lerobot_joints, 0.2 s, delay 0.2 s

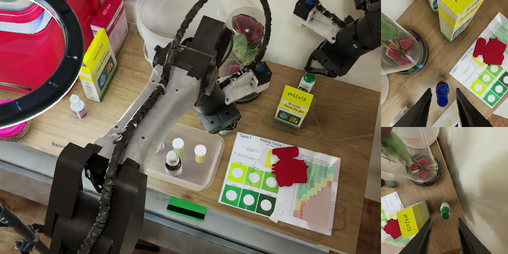R joints 6 120 103 -51 -14 -32, 483 -219 111, 32 28 -91, 65 -76 0, 46. L joints -34 136 118 -54 17 40, 417 -28 64, 9 -41 -91, -97 -23 1, 45. Camera 40 107 777, 45 -8 -89, -17 -99 0
{"right_j1.pos": 6.0, "right_j2.pos": 120.0, "right_j3.pos": 102.5, "right_j4.pos": -51.3, "right_j5.pos": -14.1, "right_j6.pos": -32.3, "right_grip.pos": 49, "left_j1.pos": -33.9, "left_j2.pos": 136.2, "left_j3.pos": 118.5, "left_j4.pos": -54.1, "left_j5.pos": 17.1, "left_j6.pos": 39.8, "left_grip.pos": 49}

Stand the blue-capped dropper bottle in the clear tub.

{"right_j1.pos": 6.0, "right_j2.pos": 120.0, "right_j3.pos": 102.5, "right_j4.pos": -51.3, "right_j5.pos": -14.1, "right_j6.pos": -32.3, "right_grip.pos": 49, "left_j1.pos": -33.9, "left_j2.pos": 136.2, "left_j3.pos": 118.5, "left_j4.pos": -53.9, "left_j5.pos": 17.1, "left_j6.pos": 39.8, "left_grip.pos": 13}
